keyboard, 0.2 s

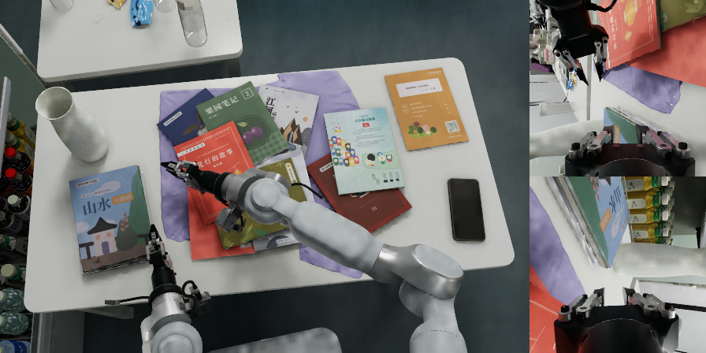R -236 1053 407, -82 39 41, -35 -92 18, 26. L -251 1052 248, -29 45 84, 14 89 -43, 30. Camera 1133, 0 94 34, 100 0 0

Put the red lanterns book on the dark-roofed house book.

R> d52 f1 w19 l1 L> d46 f13 w4 k2 e6 l1
